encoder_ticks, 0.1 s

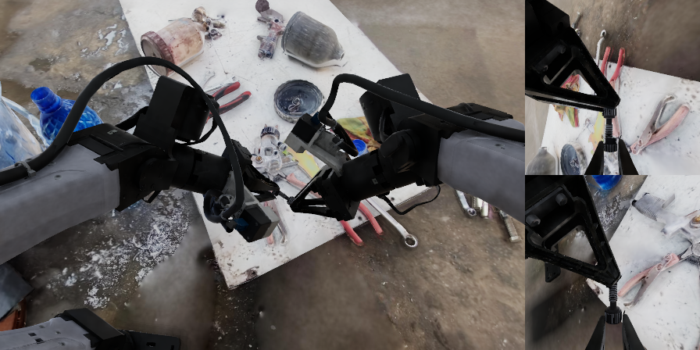R joints 21 93 58 -43 -48 -29, 242 -22 115, -13 75 -64, 78 -32 -53, 13. L joints -23 80 46 -25 40 104, 255 26 123, 13 -75 -65, -62 46 -64, 11. Camera 54 -7 562, 46 10 -88, 11 -99 -5
2285,3101,2703,1564,1499,1720,13,1785,2963,2577,1769,2504,3231,11

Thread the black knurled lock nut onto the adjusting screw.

2291,3104,2706,1577,1501,1736,0,1785,2963,2577,1769,2504,3231,0
